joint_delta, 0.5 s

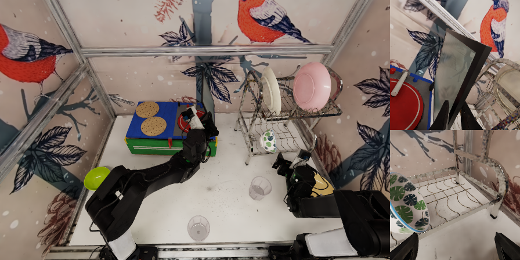R joints -2 86 11 62 18 8, 350 -365 111, 91 -33 -24, -36 -93 -7, 90. L joints -42 102 63 46 -27 -34, 446 10 297, 97 -24 9, -25 -77 59, 15. Camera -48 61 797, 64 0 -77, -1 -100 -1

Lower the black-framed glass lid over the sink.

L541484429479425206499
